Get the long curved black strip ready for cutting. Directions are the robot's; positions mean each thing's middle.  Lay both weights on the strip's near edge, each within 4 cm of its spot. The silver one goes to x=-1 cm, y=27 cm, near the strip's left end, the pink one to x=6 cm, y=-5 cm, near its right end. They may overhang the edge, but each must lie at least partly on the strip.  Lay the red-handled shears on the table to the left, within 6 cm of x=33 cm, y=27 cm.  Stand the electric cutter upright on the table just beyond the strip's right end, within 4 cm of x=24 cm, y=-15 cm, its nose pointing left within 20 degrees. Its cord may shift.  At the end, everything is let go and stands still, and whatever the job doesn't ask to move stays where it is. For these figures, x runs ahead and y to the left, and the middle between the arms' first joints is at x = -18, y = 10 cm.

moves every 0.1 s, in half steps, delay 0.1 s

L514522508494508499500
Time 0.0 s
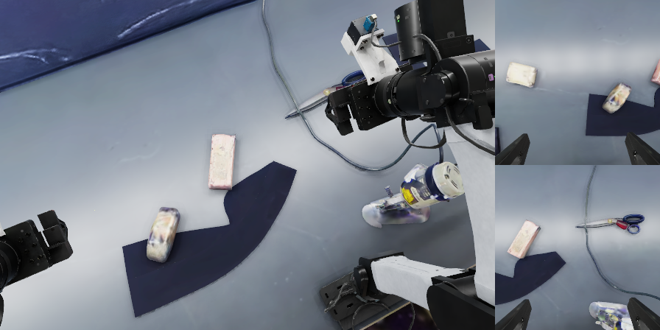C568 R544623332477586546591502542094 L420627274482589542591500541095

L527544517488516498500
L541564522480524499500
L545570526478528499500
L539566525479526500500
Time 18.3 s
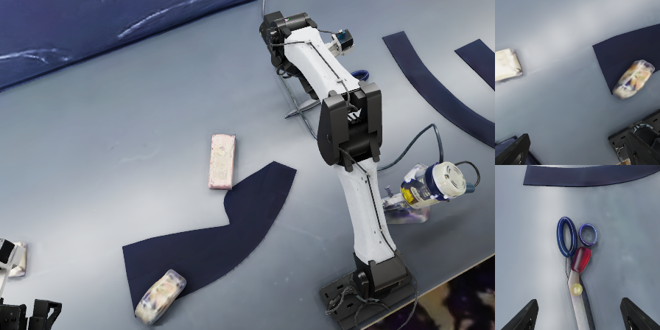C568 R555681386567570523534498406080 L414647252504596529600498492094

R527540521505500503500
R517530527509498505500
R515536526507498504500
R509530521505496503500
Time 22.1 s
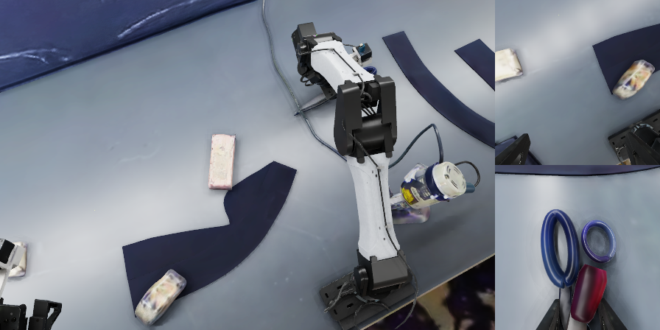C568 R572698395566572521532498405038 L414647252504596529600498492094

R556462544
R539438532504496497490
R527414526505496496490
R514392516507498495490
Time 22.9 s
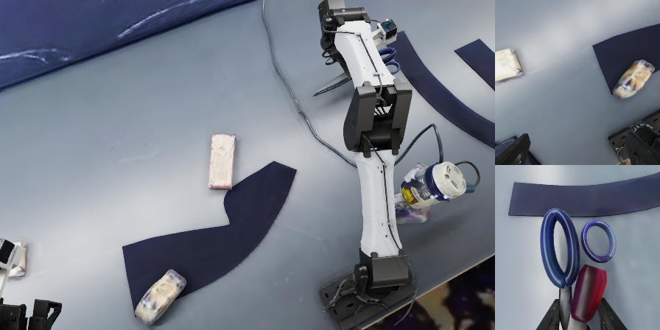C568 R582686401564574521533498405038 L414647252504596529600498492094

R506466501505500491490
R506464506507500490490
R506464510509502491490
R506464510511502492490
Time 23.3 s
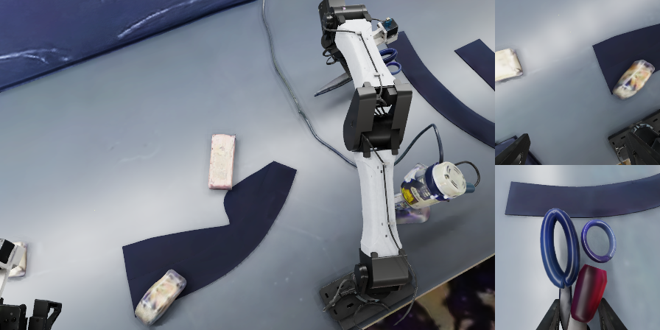C568 R582686400564575518533495406038 L414647252504596529600498492094

R506464510511502492490
R505470507509502491490
R505472507508502493490
R503476506509500496490
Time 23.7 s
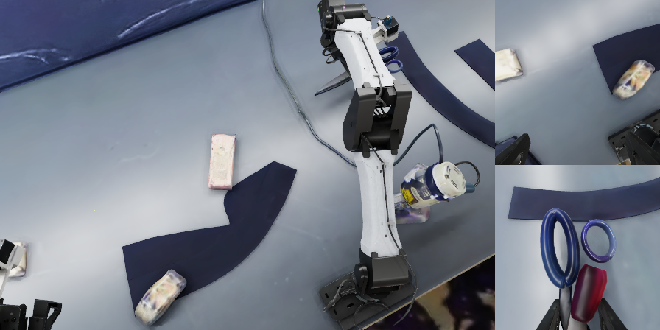C568 R582684400566573519533495406038 L414647252504596529600498492094

R503480506508500498490
R503484504
R501480503
R500480500
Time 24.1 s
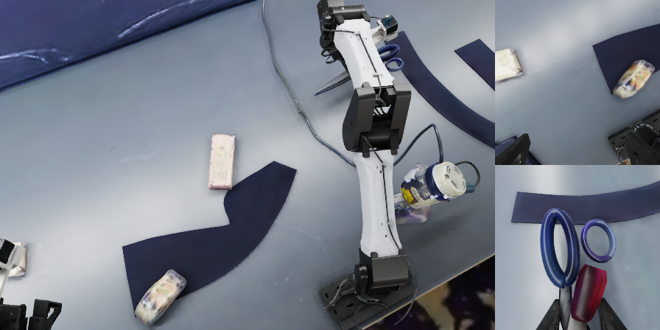C568 R582684401567571520532497405038 L414647252504596529600498492094

R500484500
R500492500
hold
R499508497
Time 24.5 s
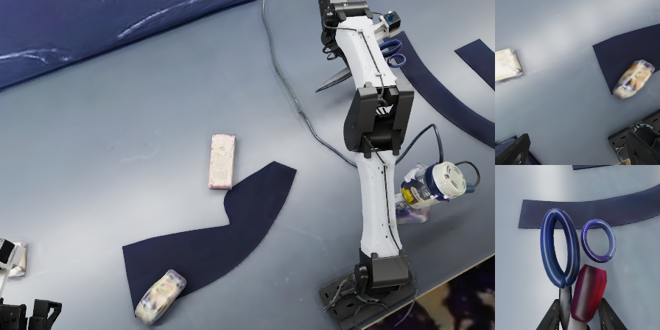C568 R582681401567571522532499405038 L414647252504596529600498492094

R499510497
R499508497
hold
hold
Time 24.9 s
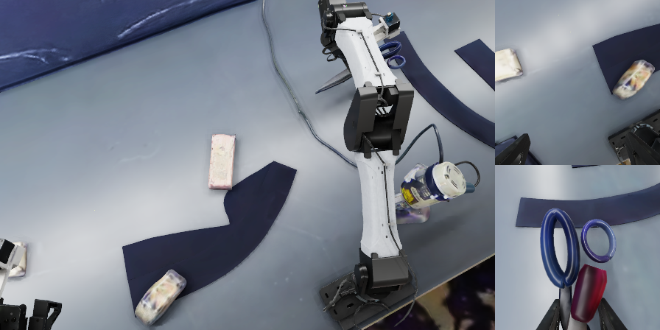C568 R582682401567571522532498405038 L414647252504596529600498492094

hold
R474500493499490502490
R449498484499482502490
R424494477499472502490
R408484485505466503490
R406484493509464505490
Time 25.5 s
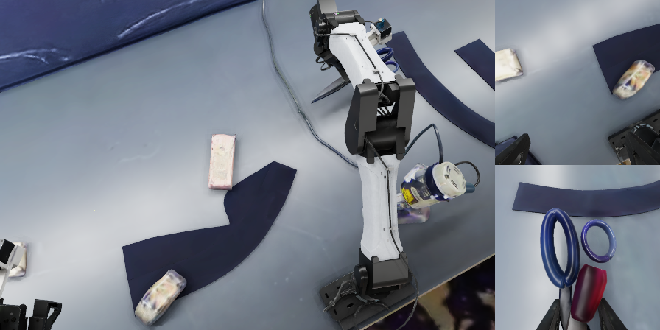C568 R576682396566571524540494409038 L414647252504596529600498492094

R411488493509464505490
R413496492508464506490
R413500490505464507490
R408500489502464508490
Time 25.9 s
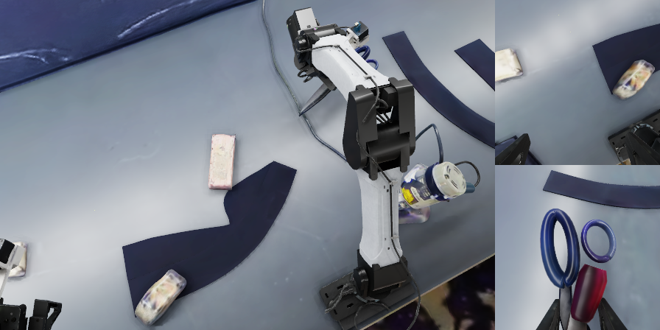C568 R562680391561570537556495417038 L414647252504596529600498492094

R403500491504462509490
R401500490502462508490
R401502486502462510490
R400502487502462510490
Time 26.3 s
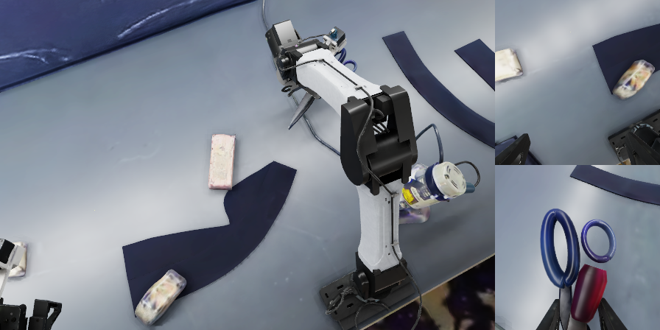C568 R549679387554570547570495429038 L414647252504596529600498492094

R401502486502462510490
R401502486502462510490
R399502485502460510490
R399502485501460512490
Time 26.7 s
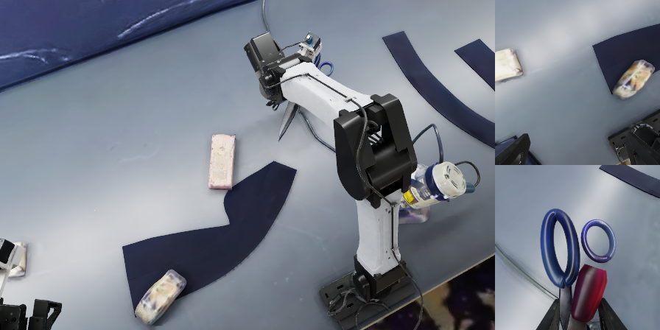C568 R535678382544570556582494443038 L414647252504596529600498492094

R398502484501460512490
R395500485501460512490
R395502485501460512490
R391502483499460511490
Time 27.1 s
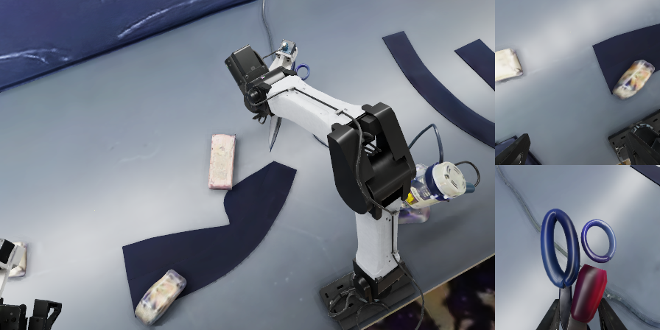C568 R522678378533570563591494459038 L414647252504596529600498492094

R392504481499460511490
R392504481499460511490
R391504478501460512490
R390504480500460513490
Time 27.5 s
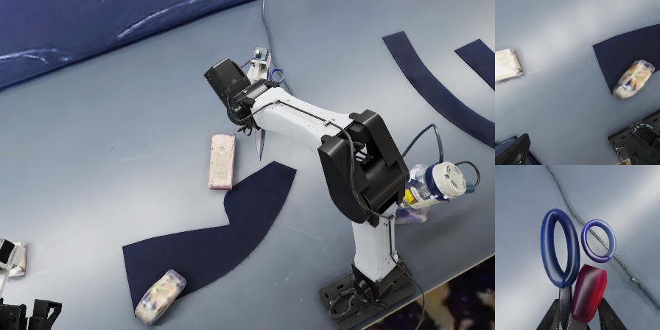C568 R508678373522571567597493476038 L414647252504596529600498492094

R390502480500460513490
R389502479500458513490
R384504479500458513490
R384506479500458513490
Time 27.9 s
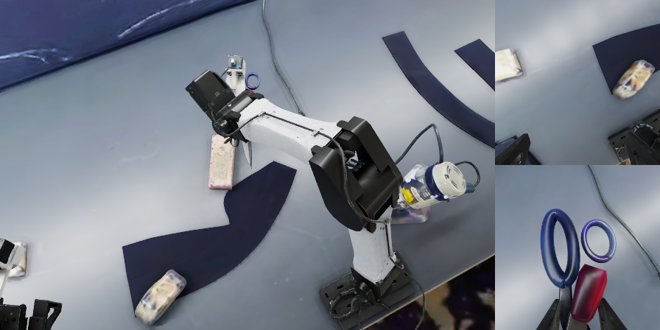C568 R495678368510571569600493493038 L414647252504596529600498492094

R382508478498456512490
R377512480497456514490
R376514481497456514490
R371516483497456514490
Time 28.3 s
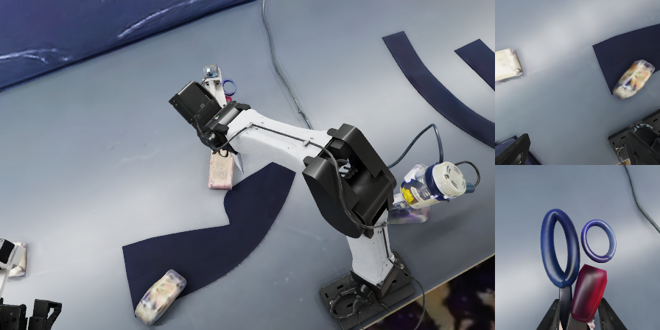C568 R483678362497572569599493512038 L414647252504596529600498492094

R366522483497456514490
R367526481497456514490
R366526479497454514490
R366522476497454514490
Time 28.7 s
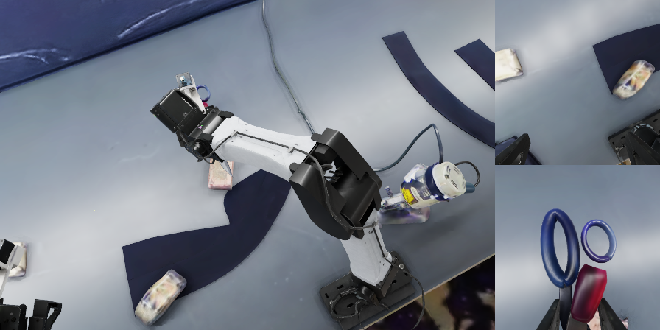C568 R469679358485573567595493529038 L414647252504596529600498492094

R366518476497454514490
R361516476496454516490
R362518474496452516490
R364520470496452516490
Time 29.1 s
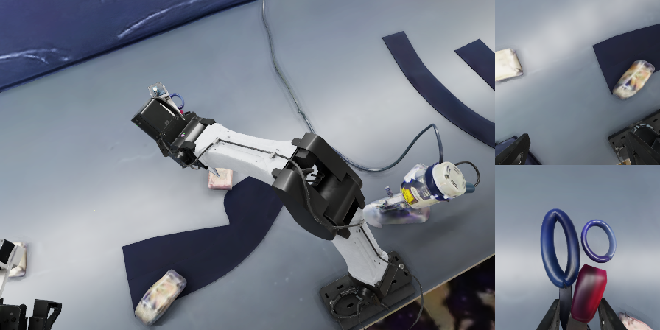C568 R455681353474573563589493545038 L414647252504596529600498492094

R366522467494452515490
R364520466494452515490
R365518464494452515490
R368520459493450512490
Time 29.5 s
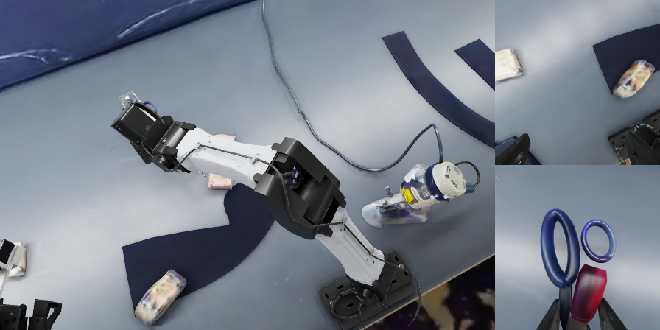C568 R440682349463573557579494560038 L414647252504596529600498492094

R371524456492450511490
R375530454491450509490
R382540453491450509490
R394546452491452509490
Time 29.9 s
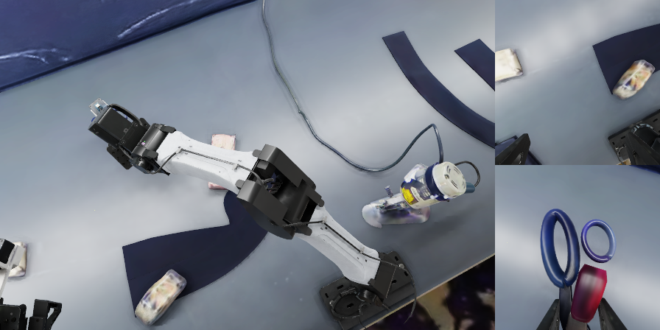C568 R425683345452573549567494574038 L414647252504596529600498492094

R413544458489458508490
R432550466491468509490
R444548473490474510490
R450546475492480511490
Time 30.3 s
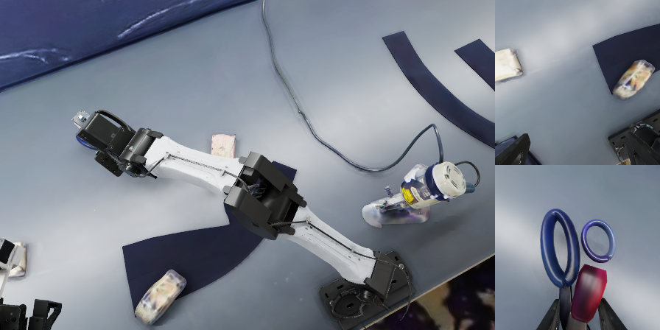C568 R418688341448575542557494582038 L414647252504596529600498492094

R451536481492482514490
R450532483493484517490
R452526484492484519490
R451524485494484520490
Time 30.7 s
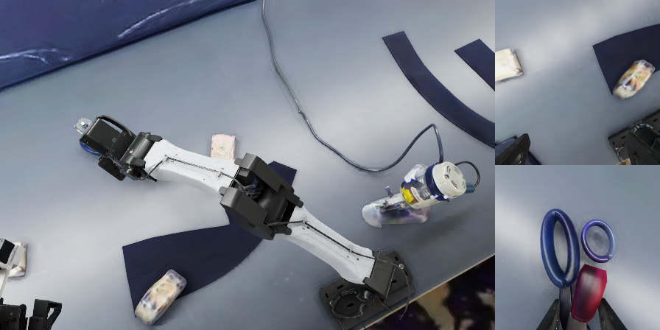C568 R418693340450576540556493583038 L414647252504596529600498492094

R452530484492484519490
R454538484493484517490
R457548484492484516490
R459546483492486516490
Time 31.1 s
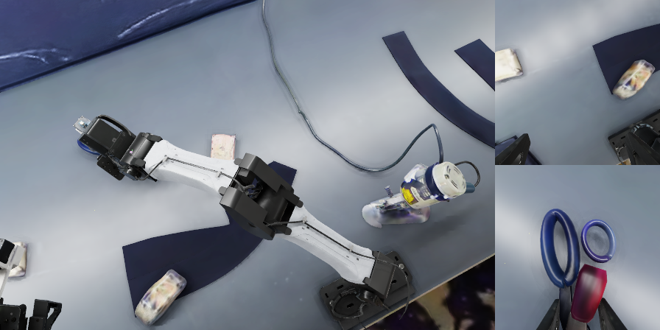C568 R416693341448575541556494583038 L414647252504596529600498492094

R460542481492486516540
R460534481492486516540
R459528483492486516535
R471540478489486508500
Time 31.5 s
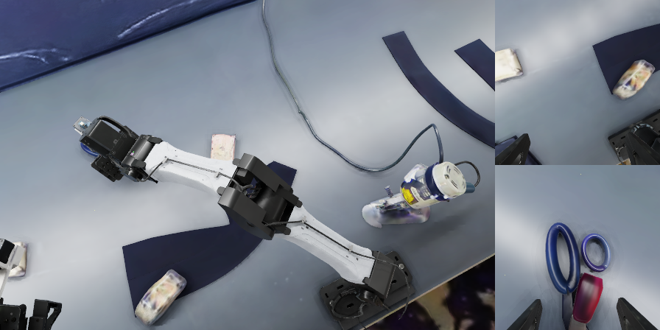C568 R415693341445572542556494583075 L414647252504596529600498492094

R477548474486484504500
R480550474487486502500
R486548475488488501500
R491538479489490499500
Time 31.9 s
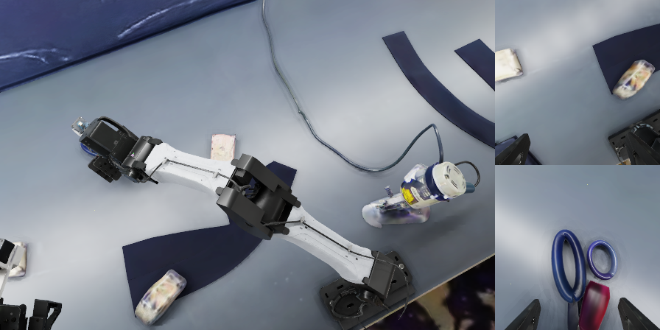C568 R412694341442571540554497584076 L414647252504596529600498492094

R494518486494492499500
R497506489496494500500
R500506491
R501506494
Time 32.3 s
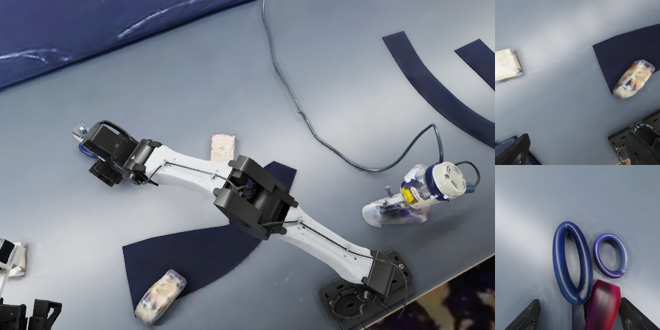C568 R411697339440572536551499586076 L414647252504596529600498492094

R502506496
R504506497
R504506500
R504506500
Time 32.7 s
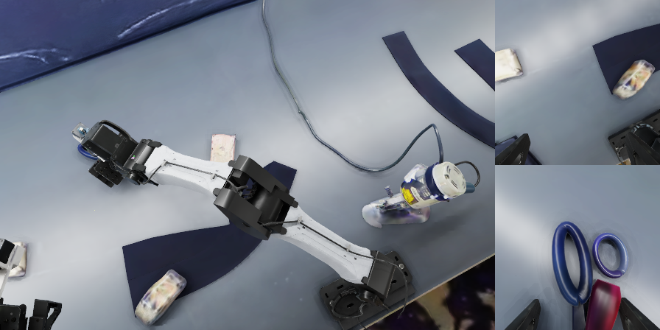C568 R411697339440572535551500586076 L414647252504596529600498492094

R504506500
R504506500
R504506500
R504506500
R504506500
R504478500
R503452499
R504416500494512499500
R502380505492524502500
R526392507485534499500
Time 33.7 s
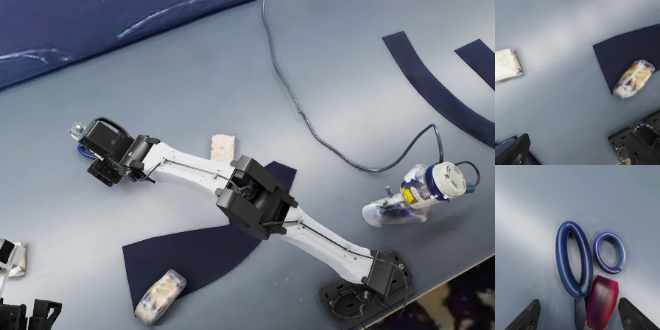C568 R411692338441574533551502586076 L414647252504596529600498492094

R561432501476542490500
R600490499470546475500
R616498503469548470500
R620472509472550476505
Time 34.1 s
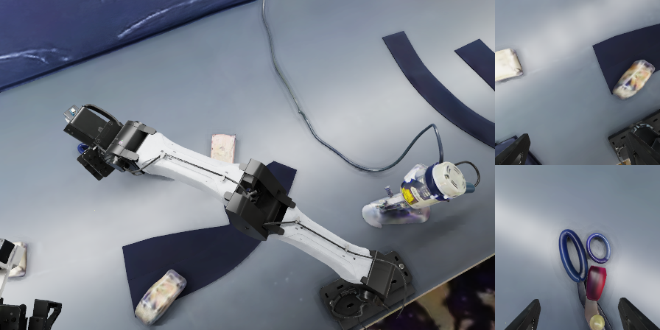C568 R416685336449580531562509578076 L414647252504596529600498492094

R617440515477550483505
R592426522489542492500
R590424523492542494500
R593436518490542493500
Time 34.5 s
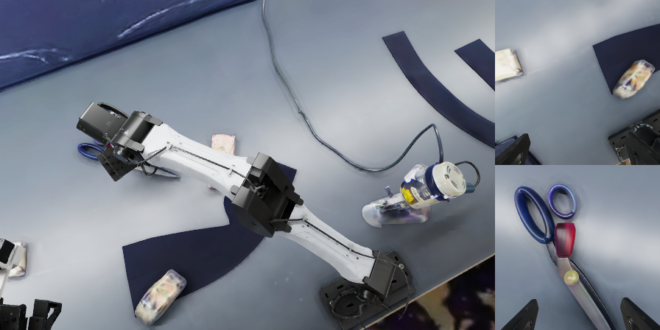C568 R430686335465590526576511564081 L414647252504596529600498492094

R585450516493536492500
R588448513490538493505
R593444513490540493505
R580444516492536494500
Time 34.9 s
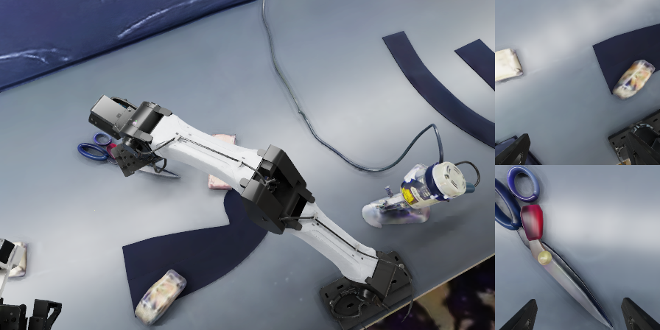C568 R441686335475594522585511552084 L414647252504596529600498492094

R587442515491538495500
R591444508488540493500
R581448505489534494500
R585444507489536494505
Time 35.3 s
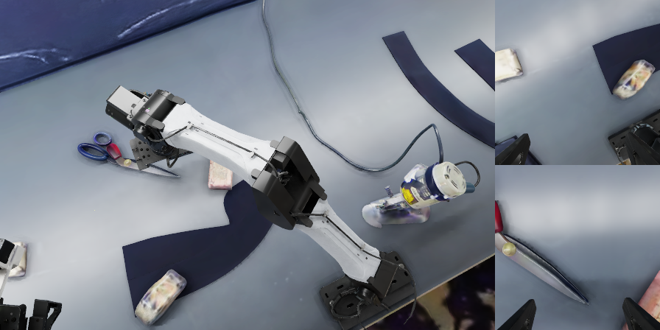C568 R453684336484597517593509537085 L414647252504596529600498492094

R594450503487538491505
R584454500489532492500
R586454501489534492500
R584454500489532492500
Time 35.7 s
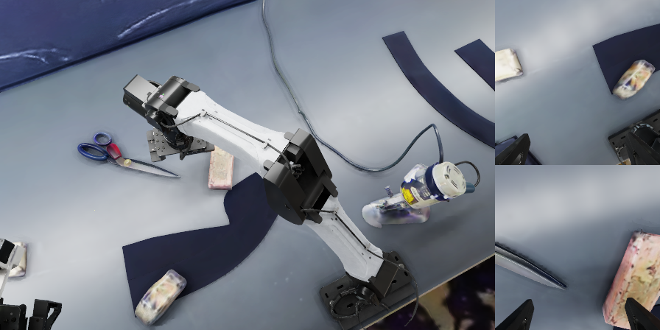C568 R463682336490599511597507522089 L414647252504596529600498492094

R582454499490532490500
R564454500495524493500
R557458499497522494505
R554460497497518494505
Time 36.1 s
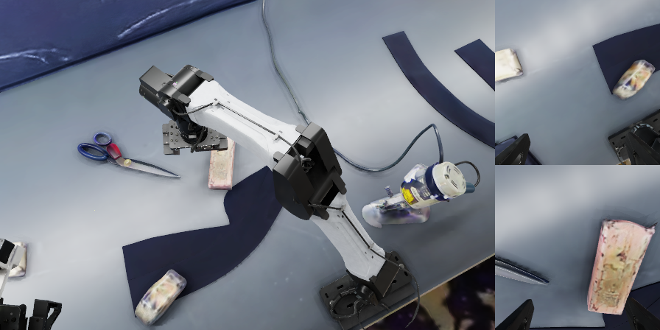C568 R472681337495600504599505510090 L414647252504596529600498492094

R556458498497518494500
R551458498498516495500
R548458499500516496500
R546458499500516496500
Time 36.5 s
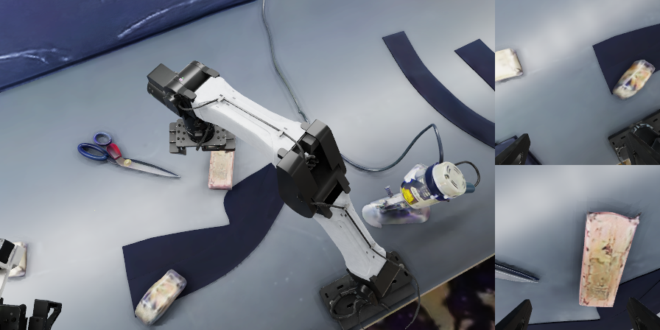C568 R476681336497600500600503504093 L414647252504596529600498492094

R543458500500514496500
R543460500500514496500
R540460501502512496500
R534460500505510496500
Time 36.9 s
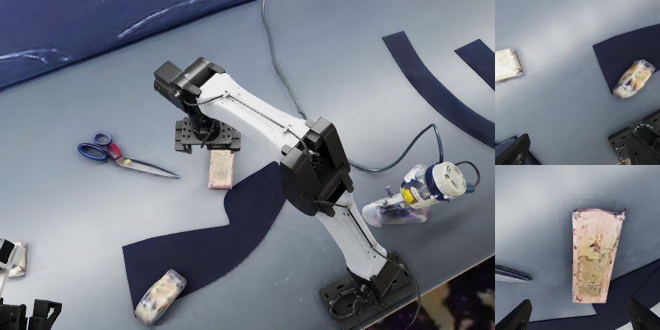C568 R479681336499600497600501500093 L414647252504596529600498492094

R530460500506508497500
R525460500506506497500
R524460502505506498500
R524460502505506498500
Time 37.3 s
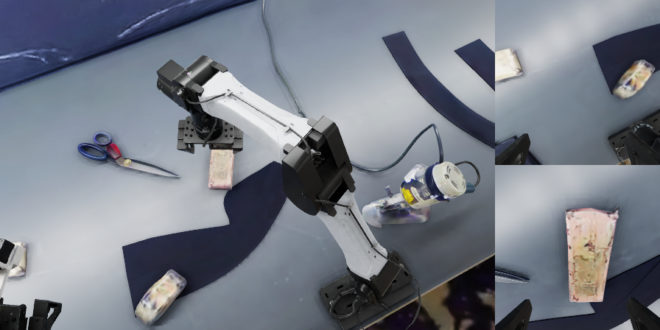C568 R480681336499600496600501498093 L414647252504596529600498492094

R521464502505506498500
R516478504505504498500
R512494504505502496500
R507508504
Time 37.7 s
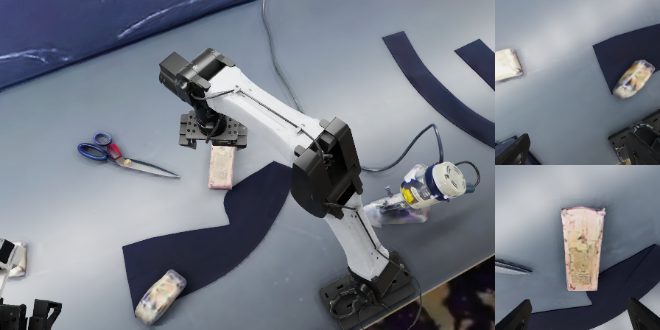C568 R482675336498600499600502496093 L414647252504596529600498492094

R504510502
R499506502
R497504501
R496504503
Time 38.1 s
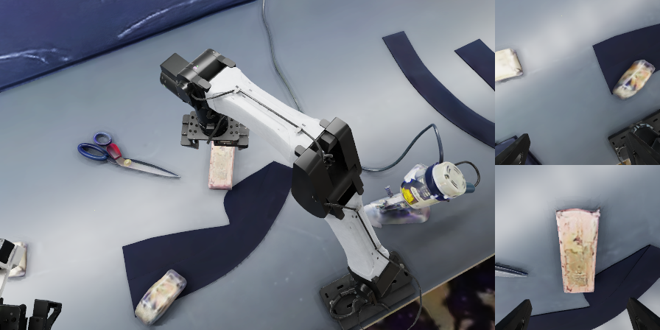C568 R484675336500600499600500495093 L414647252504596529600498492094

R496504503
R496504503
R496504503
R496504503
R496504503
R497504501
R497504501
R497504501
R499534502
R501564503
R502560501
R497560505
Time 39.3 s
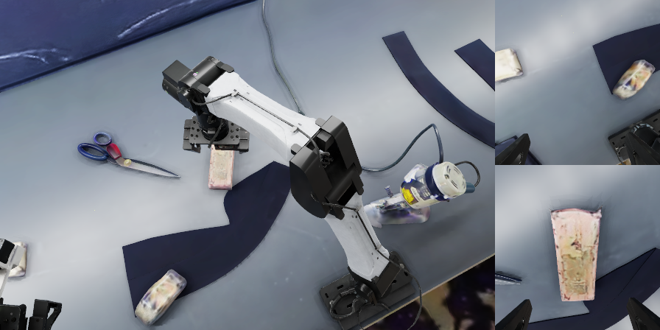C568 R484682335502600498600498495093 L414647252504596529600498492094

R490562510503500506500
R494556506
R494552506
R494552508
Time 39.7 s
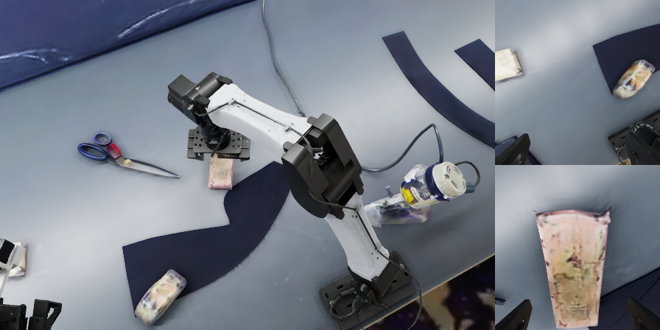C568 R484690335502600498600498495093 L414647252504596529600498492094

R498550504
R499544502
R496532503
R497522501
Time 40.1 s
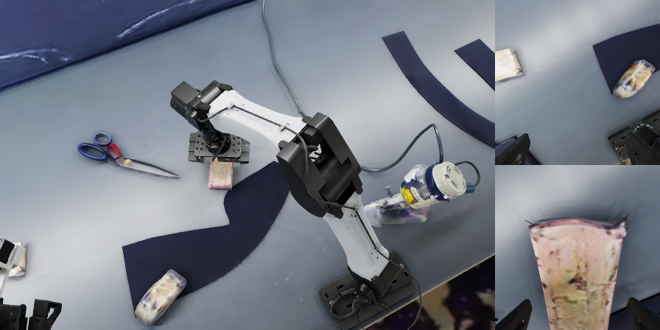C568 R484696336500600500600500495093 L414647252504596529600498492094

R501518498500500500460
R505516496498500499460
R506514494496498498460
R502510492496498500460
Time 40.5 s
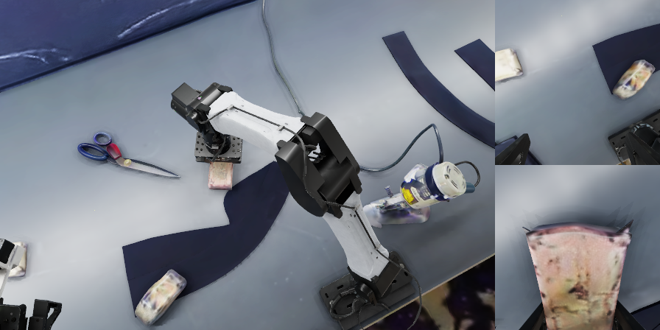C568 R484697337500600501600500495058 L414647252504596529600498492094

R502510492496498500460
R501510494496500500460
R502490492
R504470493
R500430496
R500392496
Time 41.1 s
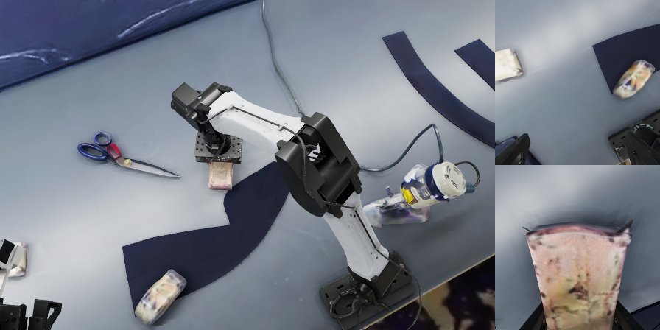C568 R484697337501600500600499495058 L414647252504596529600498492094

R500394496
R501400498
R501418498505500507490
R501428498505500507490
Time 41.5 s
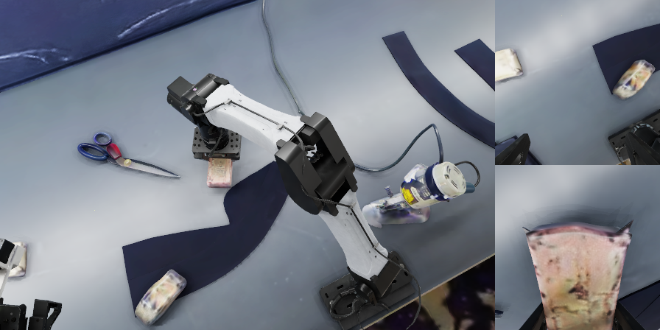C568 R484693336503600496600496495058 L414647252504596529600498492094

R497428501507500508490
R496428503507500508490
R495430504509500509490
R492436507509500509490
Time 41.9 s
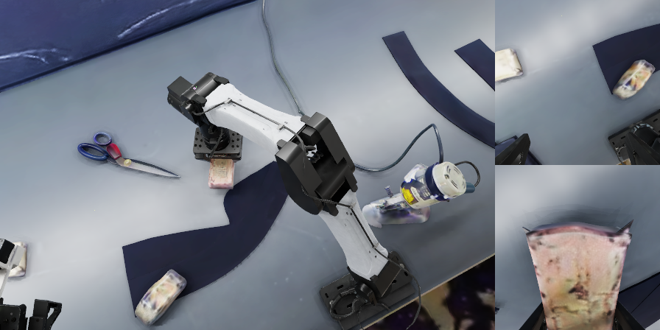C568 R485692335505600495600495495058 L414647252504596529600498492094

R493448505509500509490
R495464504505500507490
R496484503
hold
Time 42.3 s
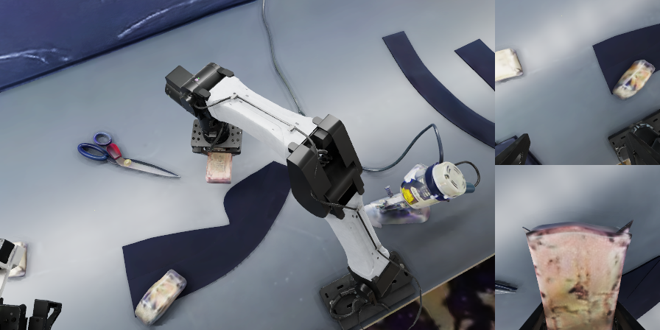C568 R484684336501600499600499495058 L414647252504596529600498492094

R496510503
R496510503
R496510503
R498510504
R497510505
R498510504
R499510502
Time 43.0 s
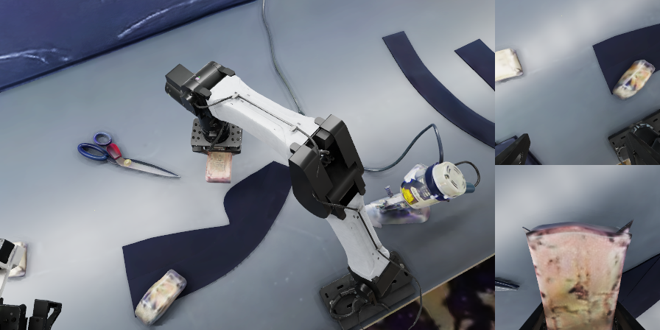C568 R484683336500600499600500495058 L414647252504596529600498492094

R500508500
R501508498
R502508496
R521510482499506497490
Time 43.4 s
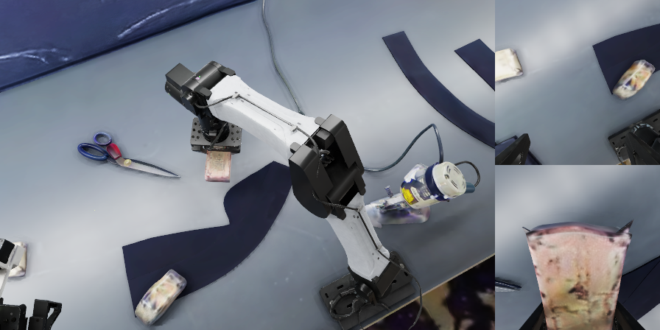C568 R484683337499600500600501495058 L414647252504596529600498492094

R538510468499512497490
R560506451499520497490
R568482445502528501490
R558466456508528506490
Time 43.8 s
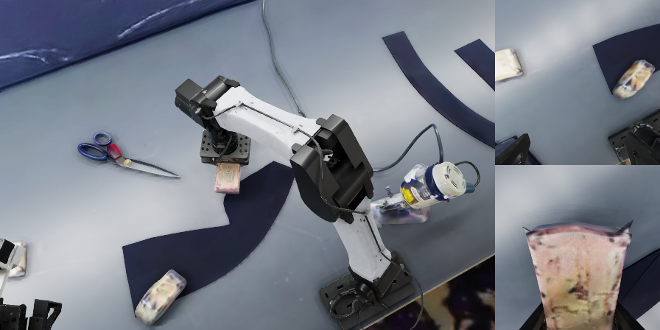C568 R491689330504600495599496491058 L414647252504596529600498492094

R553466460511530508490
R554480458510532507490
R558492456504532505490
R564498452502532501490
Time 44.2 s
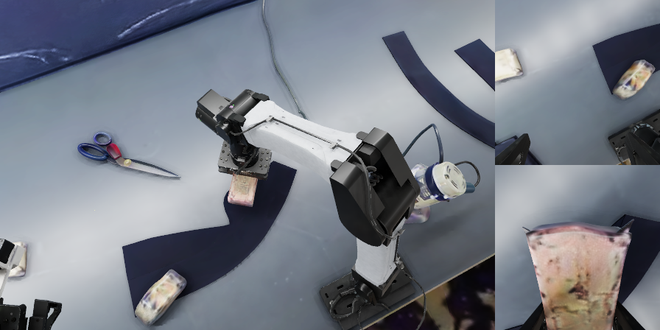C568 R501685322501600498598499479058 L414647252504596529600498492094

R565498451504534502490
R559496452504532502490
R559506452504534502490
R553516460504532502490
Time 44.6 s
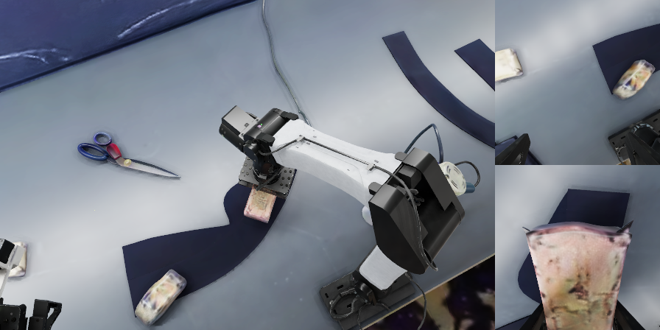C568 R512685313501600498594499465058 L414647252504596529600498492094

R540520472502528501490
R526530482500520500490
R511534492502512501490
R506538497502508501490
